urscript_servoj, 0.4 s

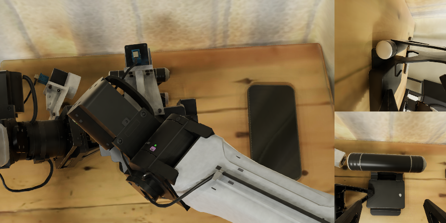R joints 48 102 72 -32 27 38, 341 33 112, 61 0 -79, 5 -100 3, 89. L joints 1 114 51 -7 63 -20, 346 88 30, 17 -89 -43, 6 -42 90, 0. Camera 55 23 807, 39 -2 -92, -6 -100 0
servoj([0.8315, 1.7886, 1.2601, -0.5608, 0.4676, 0.6547]) # right
rq_move(15) # right
servoj([0.0251, 1.9979, 0.8881, -0.1239, 1.1055, -0.3556]) # left
rq_move(255) # left

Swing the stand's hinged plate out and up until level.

servoj([0.9026, 1.7667, 0.8340, 0.1383, 0.7438, 0.5557]) # right
rq_move(75) # right
servoj([0.0235, 2.0070, 0.8856, -0.1564, 1.0402, -0.3527]) # left
